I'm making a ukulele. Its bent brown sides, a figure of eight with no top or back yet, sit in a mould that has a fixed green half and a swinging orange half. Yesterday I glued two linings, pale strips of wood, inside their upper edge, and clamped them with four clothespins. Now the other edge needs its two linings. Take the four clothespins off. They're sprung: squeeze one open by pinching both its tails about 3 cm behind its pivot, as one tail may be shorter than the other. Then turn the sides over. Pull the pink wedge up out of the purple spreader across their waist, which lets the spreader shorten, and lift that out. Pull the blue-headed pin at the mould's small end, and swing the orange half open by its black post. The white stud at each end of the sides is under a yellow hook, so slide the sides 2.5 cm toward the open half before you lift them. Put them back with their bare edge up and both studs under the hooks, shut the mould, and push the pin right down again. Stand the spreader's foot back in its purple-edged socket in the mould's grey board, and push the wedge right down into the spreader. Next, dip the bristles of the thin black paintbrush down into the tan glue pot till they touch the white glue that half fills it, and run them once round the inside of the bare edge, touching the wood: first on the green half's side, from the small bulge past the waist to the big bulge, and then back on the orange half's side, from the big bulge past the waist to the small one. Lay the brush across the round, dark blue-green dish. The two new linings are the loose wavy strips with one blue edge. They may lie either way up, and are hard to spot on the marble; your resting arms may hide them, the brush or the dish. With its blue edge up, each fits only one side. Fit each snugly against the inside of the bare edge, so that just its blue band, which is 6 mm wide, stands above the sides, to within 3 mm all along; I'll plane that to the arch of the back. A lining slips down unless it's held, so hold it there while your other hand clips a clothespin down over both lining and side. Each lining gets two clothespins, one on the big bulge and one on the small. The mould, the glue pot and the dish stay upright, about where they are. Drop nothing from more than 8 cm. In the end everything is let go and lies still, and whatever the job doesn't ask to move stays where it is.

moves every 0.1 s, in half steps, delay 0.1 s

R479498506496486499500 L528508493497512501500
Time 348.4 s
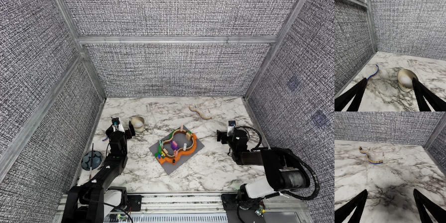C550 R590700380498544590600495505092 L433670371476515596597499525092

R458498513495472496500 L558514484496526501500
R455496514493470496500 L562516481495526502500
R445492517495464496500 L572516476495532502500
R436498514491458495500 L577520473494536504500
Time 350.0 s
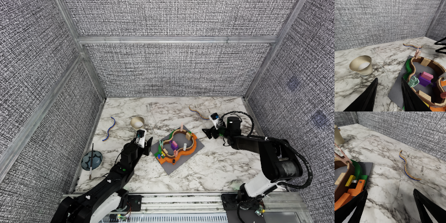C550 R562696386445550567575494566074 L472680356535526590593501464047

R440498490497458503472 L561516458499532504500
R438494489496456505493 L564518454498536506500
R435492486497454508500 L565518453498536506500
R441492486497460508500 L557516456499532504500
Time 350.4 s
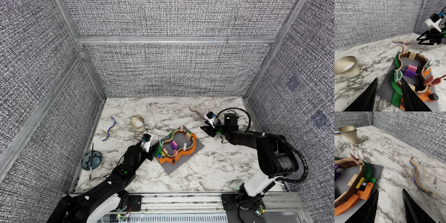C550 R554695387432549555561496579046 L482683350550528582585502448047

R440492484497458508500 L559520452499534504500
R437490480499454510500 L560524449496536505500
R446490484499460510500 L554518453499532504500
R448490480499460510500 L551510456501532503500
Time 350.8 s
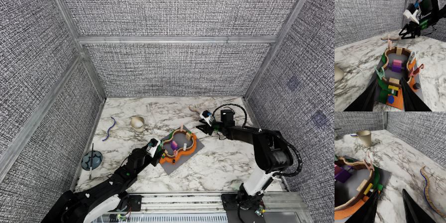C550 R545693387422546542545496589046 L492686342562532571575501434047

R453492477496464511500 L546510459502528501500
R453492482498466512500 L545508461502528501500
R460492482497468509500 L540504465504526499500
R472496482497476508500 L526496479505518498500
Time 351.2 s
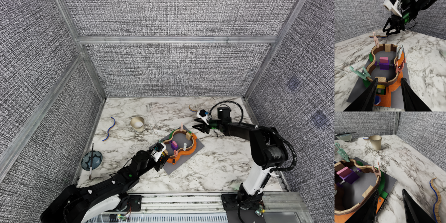C550 R540691385415542531532497595046 L498689337570535562566501425047

R474494485497478508500 L515492488505510498500
R474496483497478509500 L509490492505506498500
R471496486497478509500 L508490494507506498500
R471496486497478509500 L506490496507504498500
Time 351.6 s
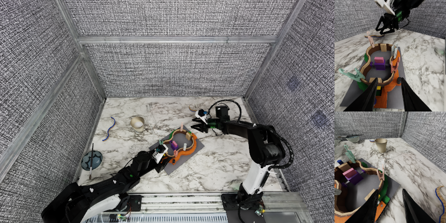C550 R537690385411539524525497597046 L499690336572535560563501423047

R474494485497480509500 L505490498505504498500
R475492485497480509500 L505492498505504498500
R477494486495482509500 L503494499
R481498487496484507500 L501496498
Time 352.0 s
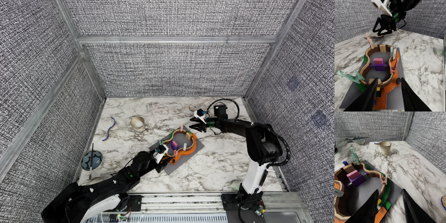C550 R534688384408536518518496598046 L500689335574533559562502422047

R487500489494488504500
R491504489495492502500
R493502489495494502500
R492504491495494502500
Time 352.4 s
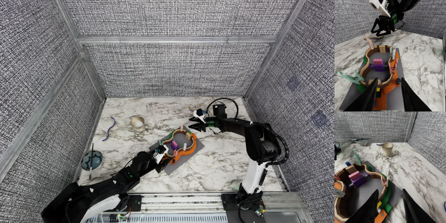C550 R533688384408535516516496599046 L500689335574533559562502421047

R492504491495494502500
R494504492495494502500
R498502495
hold
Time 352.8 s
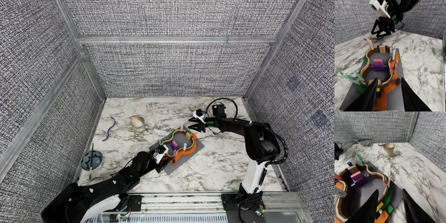C550 R532689383407535513513499599046 L500688335574532559562502421047

hold
hold
hold
hold
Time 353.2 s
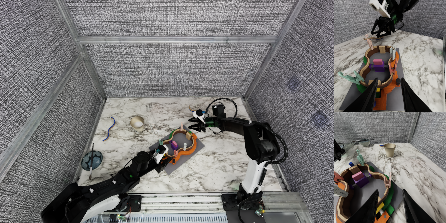C550 R532688383407534512513499599046 L500688335574532559562502421047

R471508498498502499500 L514502507
R443516493 L530504512
R447516494496502499500 L527502514
R455520501 L536490523504496495500
R469524510497508497500 L542476531507494492500
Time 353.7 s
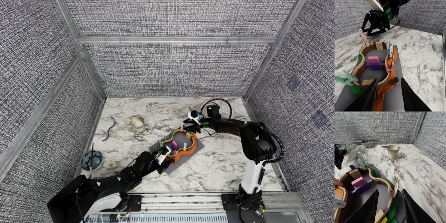C550 R522689380406534507508499600046 L502693335574537556560502420047

R484520516497510497500 L550476538508496490500
R493512514499510497500 L548480544508494490500
R498502512501508498500 L533478534508494490500
R502498513503508499500 L521474524505496491500
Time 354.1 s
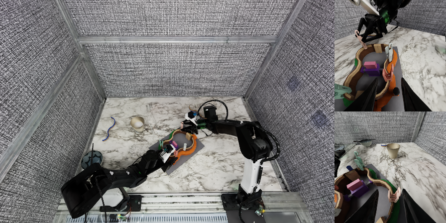C550 R521692381407534509510501600046 L509694339574537557560502420047

R502500511501506498500 L513470517505496491500
R501500509501506498500 L512476515504496493500
R501500509501506498460 L510478514504496493500
R502500507500504500460 L508480513502496494500
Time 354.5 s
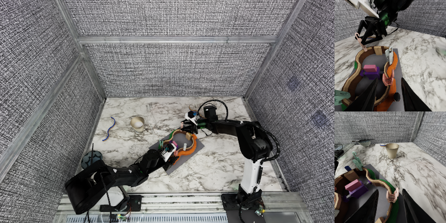C550 R521692382407535511512501599027 L509693339574534558560503420047

R501500503500502500473 L507486511
R501500498500500500489 L504494506
R501500498500500500489
R501502498500500500489 L500506500
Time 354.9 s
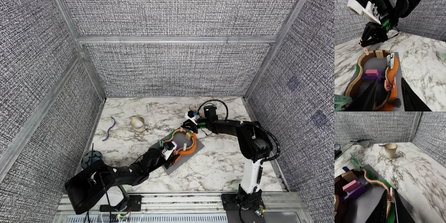C550 R521692383407535512513500599012 L510690341574531559562502421047

L501506498
L501504498
L501502498500500500460
L500502500500500500460
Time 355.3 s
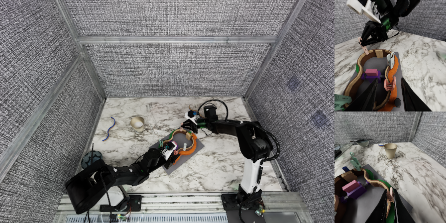C550 R521692383407535512513500599012 L510691341574532559562502421027

L500502500500500500473
L500500500500500500489
L500498500500500500489
L500498500500500500489
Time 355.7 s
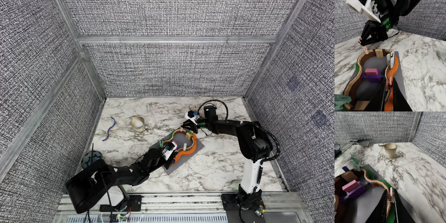C550 R521692382407535512513500599012 L510691341574532559562502421012

R501478498
R501458498
R501438498
R499414502
R497418503506500502490 L500482500
R497436501506498502490 L498468499
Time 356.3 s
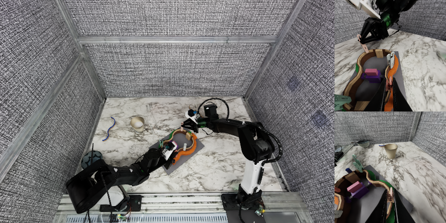C550 R521686382407536512513501599012 L510691341574533559562502421012

R500464500 L498460499
R500476500 L496476499
R499474502 L495496496496500505490
R497472503 L493504496494500506490
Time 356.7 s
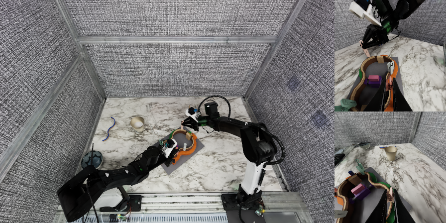C550 R521685382408536511513503599012 L511684341575529559562502421012

R499472504506500502490 L495496496496500505490
R499478502506500502490 L498484499
R500484500 L498484499
R500490500 L496488499
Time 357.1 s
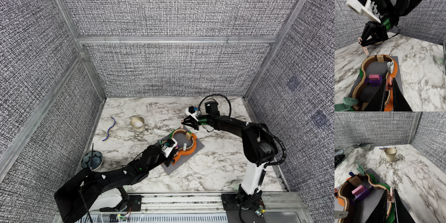C550 R521682382407535512513501599012 L511681341575530559562502421012

L497492497
L496496499
hold
L498502499
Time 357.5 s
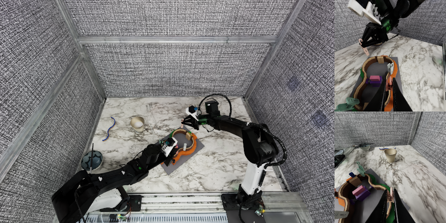C550 R521682382407535512513501599012 L511680341574531559562502421012

L498502499
hold
hold
hold
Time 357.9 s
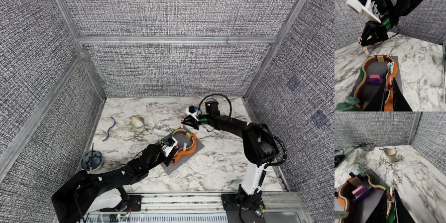C550 R521682382407535512513501599012 L510681341574532559562502421012

hold
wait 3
R510488495488508492490 L487488506493496508490
R523476489477514486490 L476476513485490518490
R534478482467522478490 L463478517478486528490
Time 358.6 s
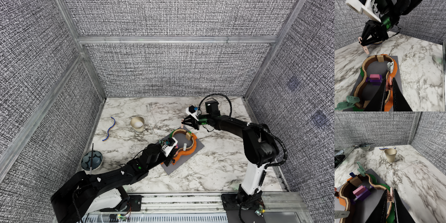C550 R522680381408538512515503599012 L510677341573534559562502422012

R541488478460526474490 L447502520469480536490
R545514473452530469490 L432546515458478547490
R550536471447532465490 L426572506453478551490
R556546466445532462490 L422576501451480551490
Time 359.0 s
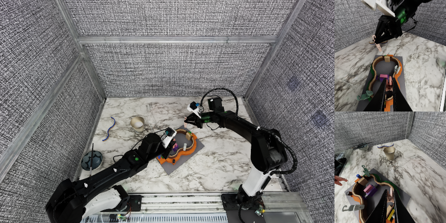C550 R526675378414549516526514596011 L504671346562549561569503428012

R559546465445532462490 L422576499451480549490
R562542462450532462490 L419574495450480548490
R564542461450532462490 L418572491450480546490
R568544456452532460490 L415568488449480544490
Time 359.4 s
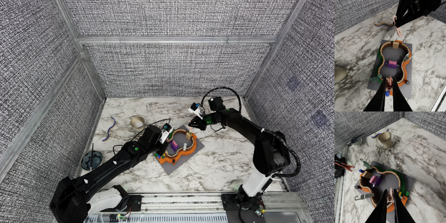C550 R533678373426566514541527587011 L494676348544571554576503435012

R569544454453532458490 L415568483450482542490
R572546451454532457490 L415566477450482542490
R572544451455532457490 L416566473448484539490
R573546447456530455490 L416564469447484539490
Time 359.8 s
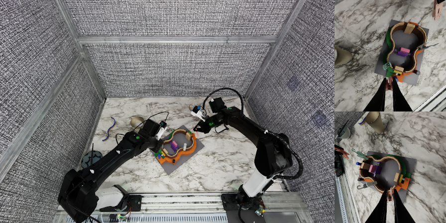C550 R541683367441580509557533575011 L484682348526587541582503443012

R576546444456530455490 L414562468447486537490
R578546440459528454490 L416562463445486536490
R580546439459526452490 L417560459446488534490
R581548437460526450490 L418560455443488531490
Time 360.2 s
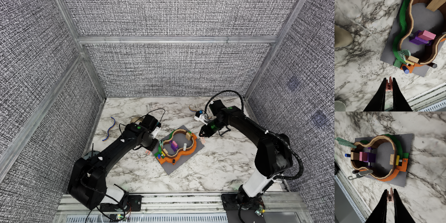C550 R549688361458591502571532563011 L473689347509597522587503450012

R582550433458524450490 L419560453443488531490
R584554427459524448490 L419560451442488529490
R586560422457522445490 L422562450440488528490
R587568418456520445490 L426568449441490524490
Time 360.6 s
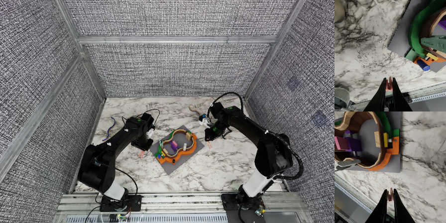C550 R559692355477597494583523552011 L463697345497600499590502457012

R587570418456518445490 L429574448442490522490
R570560431461514455490 L447558450452494517490
R568564432464512456490 L462546455464498513490
R564564437466510459490 L476534460473500510490
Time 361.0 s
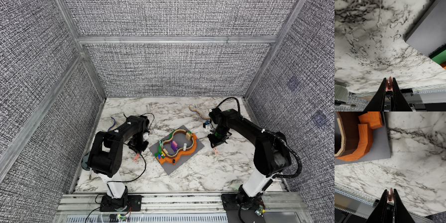C550 R567699348494598484589513544011 L455706343490598480593501462012

R562566437467510459490 L479532463477502507490
R552554446471508467490 L479532463477500507490
R541550455476506473490 L481538462478500507490
R533546465480504478490 L484538461478500507490
